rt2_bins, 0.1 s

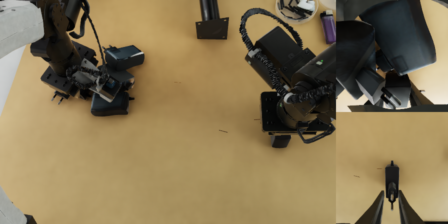R 238 -139 68, 16 0 -99, 1 -100 0, 28. L 344 268 20, -1 2 -100, -89 45 2, 43. Camera -4 0 701, 38 10 -92, 3 -99 -10

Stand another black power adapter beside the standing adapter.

0 128 129 139 134 120 127 177 128 128 138 126 121 129 149
